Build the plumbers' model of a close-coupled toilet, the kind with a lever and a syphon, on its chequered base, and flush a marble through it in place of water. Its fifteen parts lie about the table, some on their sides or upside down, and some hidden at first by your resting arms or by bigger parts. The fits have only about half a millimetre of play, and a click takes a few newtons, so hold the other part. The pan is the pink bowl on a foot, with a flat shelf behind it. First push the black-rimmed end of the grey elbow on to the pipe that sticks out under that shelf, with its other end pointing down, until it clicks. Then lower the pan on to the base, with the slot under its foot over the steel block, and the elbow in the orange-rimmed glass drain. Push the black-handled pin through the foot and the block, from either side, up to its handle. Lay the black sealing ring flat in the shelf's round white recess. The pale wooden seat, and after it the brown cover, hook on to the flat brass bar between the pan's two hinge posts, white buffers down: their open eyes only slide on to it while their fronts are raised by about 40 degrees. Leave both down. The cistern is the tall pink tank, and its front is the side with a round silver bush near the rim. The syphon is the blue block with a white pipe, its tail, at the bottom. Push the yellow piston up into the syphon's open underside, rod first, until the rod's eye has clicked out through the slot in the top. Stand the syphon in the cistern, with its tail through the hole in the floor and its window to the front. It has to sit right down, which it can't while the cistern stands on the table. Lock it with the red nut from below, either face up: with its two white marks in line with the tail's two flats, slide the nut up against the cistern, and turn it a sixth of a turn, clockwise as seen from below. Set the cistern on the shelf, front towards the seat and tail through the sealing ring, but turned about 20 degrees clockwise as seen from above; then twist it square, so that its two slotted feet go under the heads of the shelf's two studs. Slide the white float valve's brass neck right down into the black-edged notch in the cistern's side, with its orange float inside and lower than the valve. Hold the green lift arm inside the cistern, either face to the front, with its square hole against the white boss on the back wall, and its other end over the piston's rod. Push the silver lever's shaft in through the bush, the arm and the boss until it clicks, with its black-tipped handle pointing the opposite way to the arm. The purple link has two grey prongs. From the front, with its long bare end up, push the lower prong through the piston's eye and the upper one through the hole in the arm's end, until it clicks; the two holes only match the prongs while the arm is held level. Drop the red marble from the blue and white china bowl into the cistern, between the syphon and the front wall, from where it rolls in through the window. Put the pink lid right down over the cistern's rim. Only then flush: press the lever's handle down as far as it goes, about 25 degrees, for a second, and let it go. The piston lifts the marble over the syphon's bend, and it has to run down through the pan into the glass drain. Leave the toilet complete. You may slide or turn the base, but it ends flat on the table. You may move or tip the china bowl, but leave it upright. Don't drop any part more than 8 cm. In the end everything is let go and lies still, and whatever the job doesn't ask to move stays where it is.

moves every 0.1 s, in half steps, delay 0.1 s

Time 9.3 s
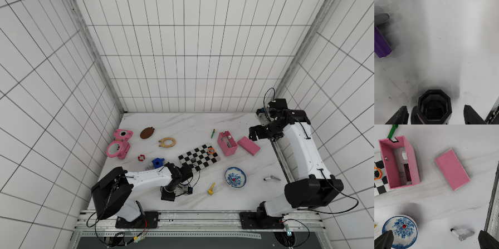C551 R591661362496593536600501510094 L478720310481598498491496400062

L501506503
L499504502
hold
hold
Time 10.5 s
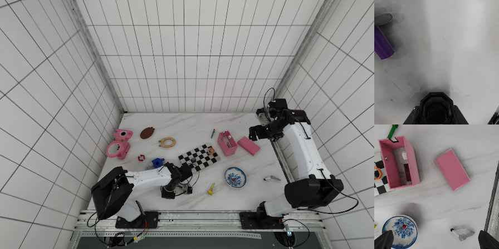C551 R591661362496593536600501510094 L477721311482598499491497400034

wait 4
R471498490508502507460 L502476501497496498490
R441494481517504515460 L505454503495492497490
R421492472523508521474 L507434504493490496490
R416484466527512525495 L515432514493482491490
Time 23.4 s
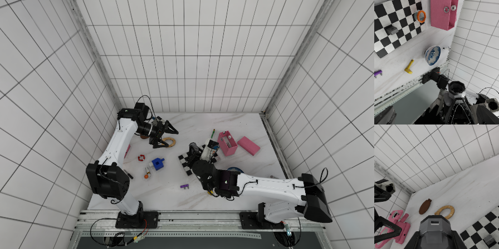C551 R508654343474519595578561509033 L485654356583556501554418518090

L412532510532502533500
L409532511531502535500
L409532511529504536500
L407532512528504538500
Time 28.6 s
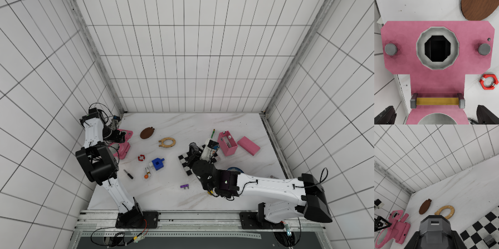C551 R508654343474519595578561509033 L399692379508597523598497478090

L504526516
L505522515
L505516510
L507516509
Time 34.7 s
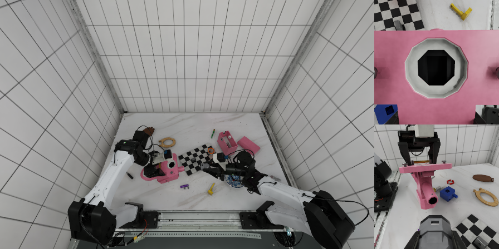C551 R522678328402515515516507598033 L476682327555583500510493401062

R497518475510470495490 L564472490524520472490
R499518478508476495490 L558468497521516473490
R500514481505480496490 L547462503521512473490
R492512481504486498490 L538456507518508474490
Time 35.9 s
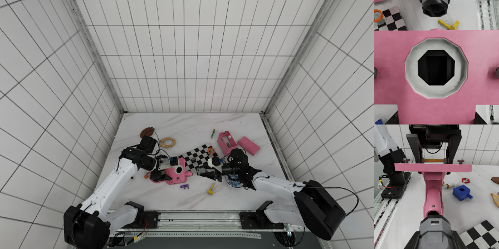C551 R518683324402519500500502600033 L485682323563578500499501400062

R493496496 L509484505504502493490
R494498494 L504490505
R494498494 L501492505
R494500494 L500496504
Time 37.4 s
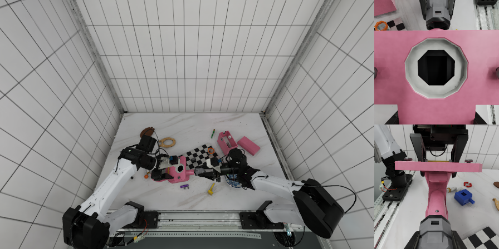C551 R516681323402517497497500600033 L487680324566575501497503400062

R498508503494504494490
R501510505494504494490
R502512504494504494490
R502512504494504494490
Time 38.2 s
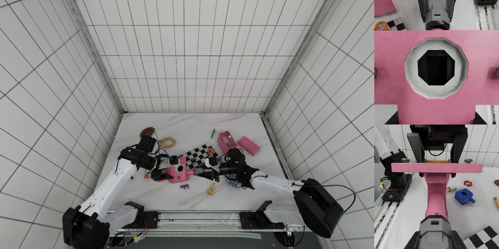C551 R515681324402519498498502600033 L487680324566575501497504400062

R496504502
R496500500
R494498499
R493498500
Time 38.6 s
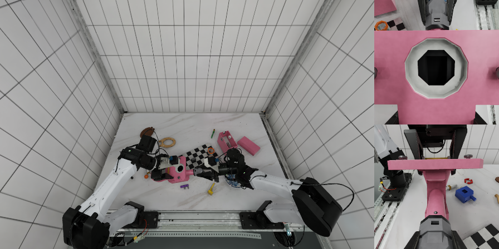C551 R515682324402520499499504600033 L487680324566575501498504400062

R493498500
R494496499
R496496500
R498496499
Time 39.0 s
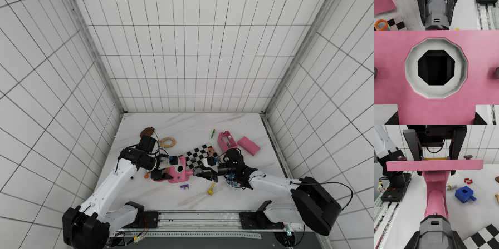C551 R514682324402520499500504600033 L487680324565576501498504400062

R498496499
R498496499
hold
hold
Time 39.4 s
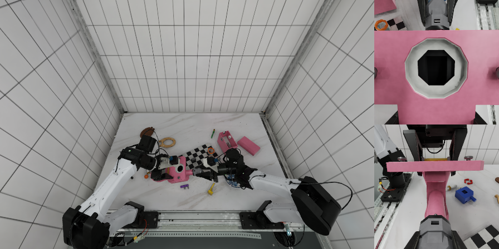C551 R514682324402520499499504600033 L487680324566576501498504400062

hold
R496500500
R489502498
R487502499
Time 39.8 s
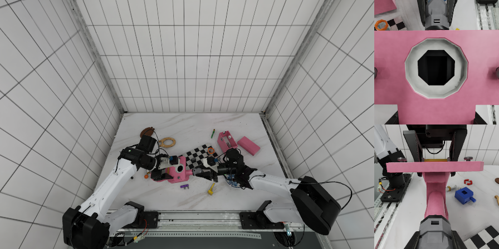C551 R513682324402520499499503600033 L487680324566576501498504400062

R484502500
R484502500
R483504501
R484504500502500501490
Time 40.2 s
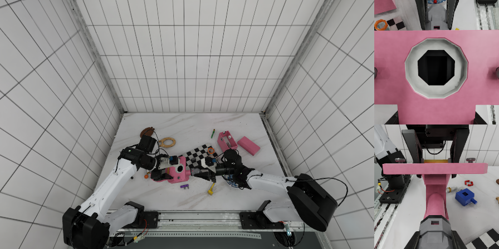C551 R511683324402519498499503600033 L486680324565576501498503400062

R484504500
R484504500
R481502500 L503498499
R484500500 L505496499
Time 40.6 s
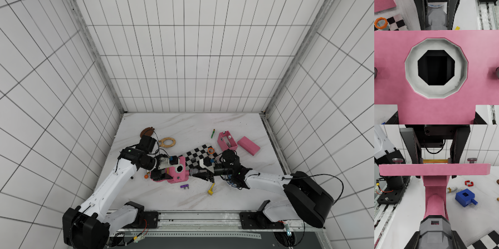C551 R509684324402519499499503600033 L486681324564577501498503400062

R487496499 L509494501500502496490
R489494498 L511492502500504493490
R491492499 L511492502500504493490
R491492499 L512492500500504493490
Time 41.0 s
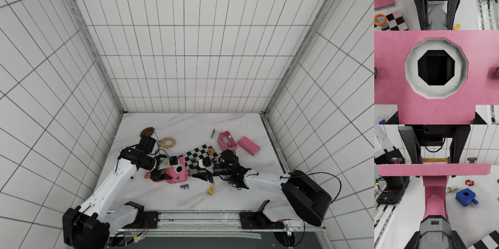C551 R509685324402520499499503600033 L485681324563577501499503400062

R491492499 L512490500500504493490
R491492499 L512490500500504493490
R491492499 L512490500500504493490
R497496501502500501516 L512490500500504493490
R502502504500502500516 L512490500500504493490
R502502504500502500514 L512490500500504493490
R502504504 L506496501
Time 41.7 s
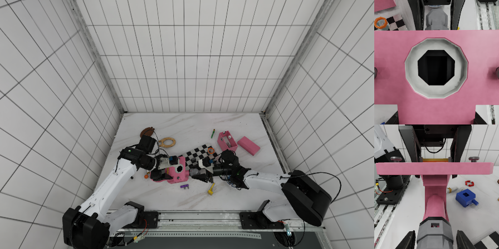C551 R509684324402519499499502600047 L486680324565576501498503400062

R521496503
R537486504
R553478501
R564474499
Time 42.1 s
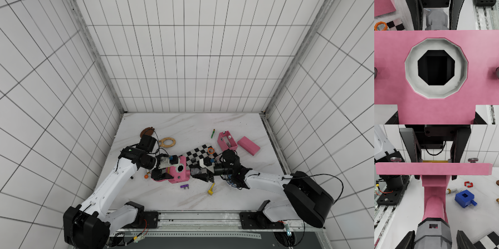C551 R510682325402518500500502600047 L487680324567575500497503400062

R547494491496498495500 L470498515498488515490
R529512487493496491500 L445494530495478527490
R514524488492496490500 L422492540494470541490
R512524491493498491500 L406498544492464549490
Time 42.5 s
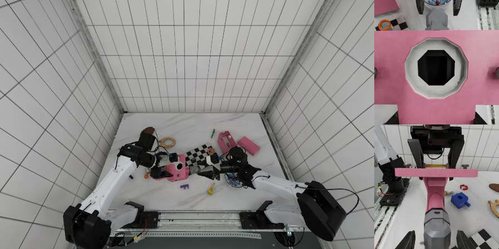C551 R516677325401517500500501600047 L485677327564577503501503400062

R512516496496498495500 L398506537489462554490
R511514497 L395508531485462556490
R508512498 L392508528484460558490
R507510497 L389506529484458558490
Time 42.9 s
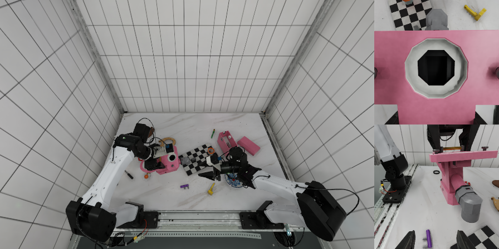C551 R517679324402519499499503600047 L474674335547588510515504401062

R505508496 L389506529484456558490
R504506498 L389504529484454558490
R503502499 L411506535484454558490
L430506539484454558490
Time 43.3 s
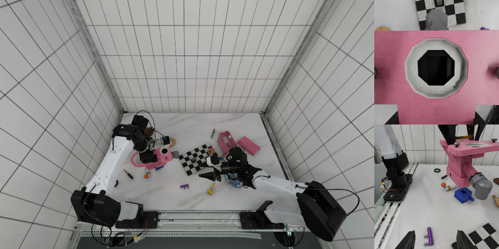C551 R517680324402520498499504600047 L463673343526596512530504405062

L475512534487464546490
L512516523489472533490
L535518516493478524490
L515514507495480520490
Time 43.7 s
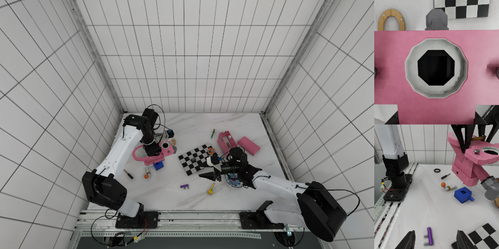C551 R517680324402519498499503600047 L466674351512599509539504408062

L517514510498482515490
L526514511500484512490
L543516519501486510490
L532514517503488511490
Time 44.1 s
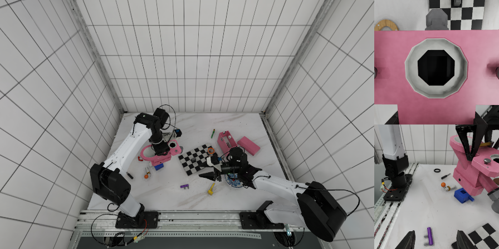C551 R517680324402519498499503600047 L475676352512599507541501409062

L534516521502488508490
L539514521503488507490
L553514525504490505490
L538514518504490505490
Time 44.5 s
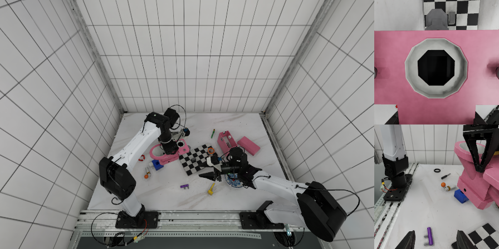C551 R517680324402519498499503600047 L485677354514599507541500409062

L540514519504490505490
L543514521502490504490
L556514527505490503490
L542514523505490503490
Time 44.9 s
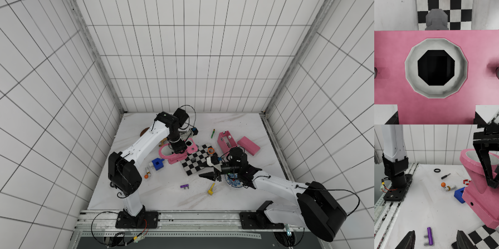C551 R517680324402519498499503600047 L496679357518598507540499408062

L543514521505490503490
L547512523503490502490
L557512529506490501490
L541514525505490503490
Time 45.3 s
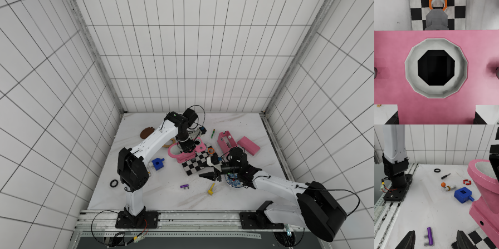C551 R517680324402519498499503600047 L508680359522597507539498408062

L534518521505490503490
L524518519504490505490
L523516523507490504490
L523516523507490504490
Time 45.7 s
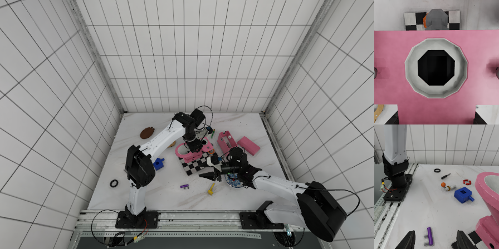C551 R517680324402519498499503600047 L516682360525597506539496408062

L515514521507490504490
L503516518506490506490
L492518516508490507490
L488522516507490509490
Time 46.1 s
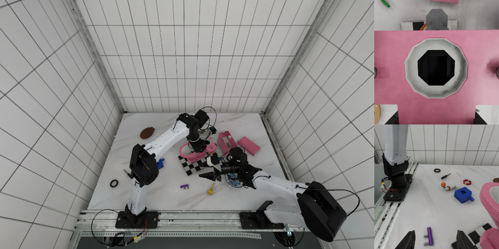C551 R517680324402519498499503600047 L521684361527596506539495408062

L485528514507492509490
L482534510505492510490
L480536509504492512490
L480524509505492510490
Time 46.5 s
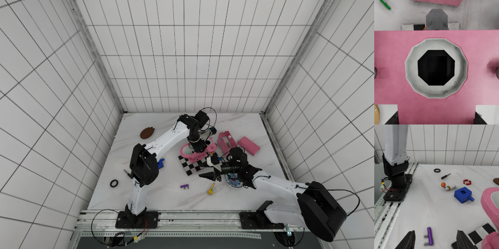C551 R517680324402519498499503600047 L522687362528596507539495408062

L482514510505492510490
L480514509505492510490
L479512508505492510490
L479514508505492510490
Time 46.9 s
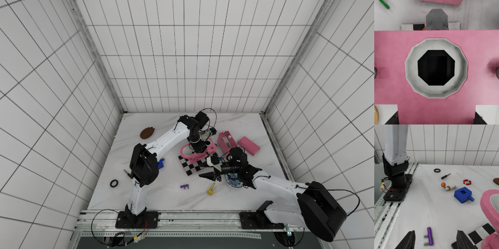C551 R517680324402519498499503600047 L522687362528596507539496408062

L479514508504492512490
L480510507505492510490
L481502508507492509490
L485502505503496507490
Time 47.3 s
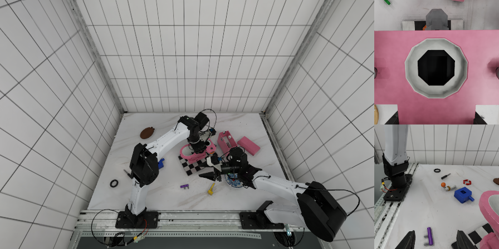C551 R517680324402519498499503600047 L521689363526596508541497409062

L491494504
L496490502
L497490501
L500490500
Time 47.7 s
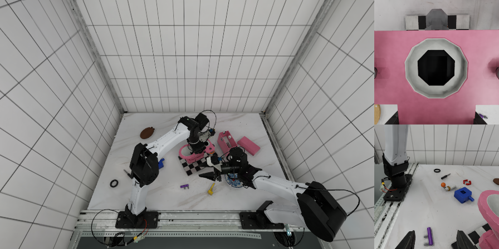C551 R517680324402519498499503600047 L519690363523597509542499409062

L500490500
L500490500
L502490501
L502490504
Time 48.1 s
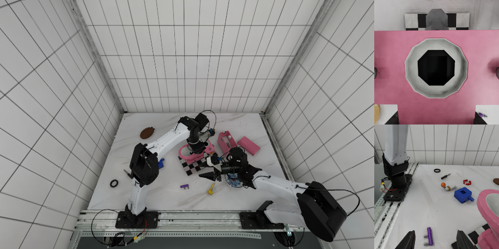C551 R517680324402519498499503600047 L519690363522597509542499409062

L503492502
L502494501
hold
hold
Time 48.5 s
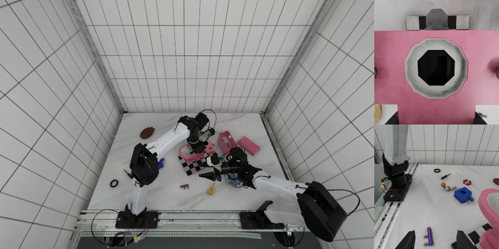C551 R517680324402519498499503600047 L519689363523597510542499409062

hold
L498504499501498498490
L497510501
L496510502
L497514501
L498514499
L498514499
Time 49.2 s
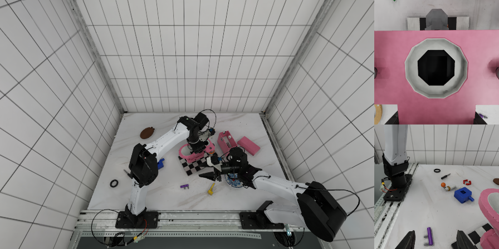C551 R517680324402519498499503600047 L519689363524597511542500409062

L497512498
L498512499
L498512499
L499510502
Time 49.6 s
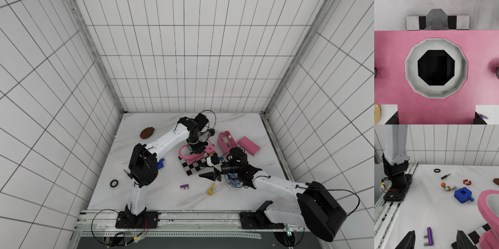C551 R517680324402519498499503600047 L519690363523597510542499409062

L499506502
L499506502
L499504502
L499504502
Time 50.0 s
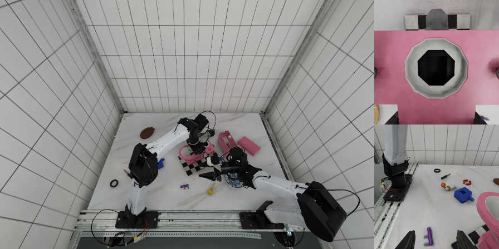C551 R517680324402519498499503600047 L519692363523597510542499409062

L499506502
L499506502
L499506502
L497506501
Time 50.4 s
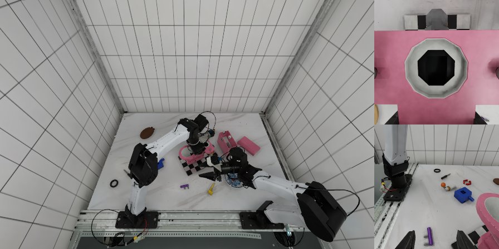C551 R517680324402519498499503600047 L519692363524597510542499409062

L497504501
hold
hold
hold
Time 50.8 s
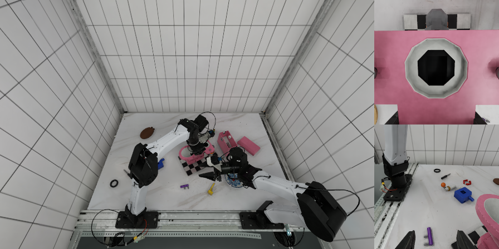C551 R517680324402519498499503600047 L519693363524597510542499409062

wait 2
L500504500
L503506499
L503510499
L503512499
L503514499
L503512499
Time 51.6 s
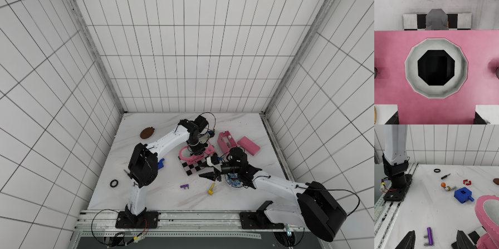C551 R517680324402519498499503600047 L519694363524597510543499410062

L503512499
L501512498
L501508498
L501504498
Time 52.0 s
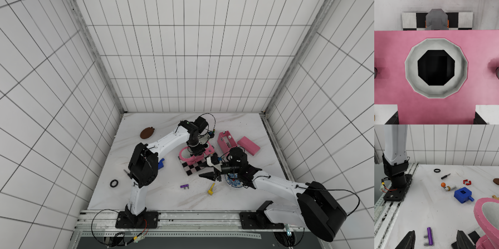C551 R517680324402519498499503600047 L519696363524597510543499410062

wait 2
L500506500
L499508502
L499512502
L499514502
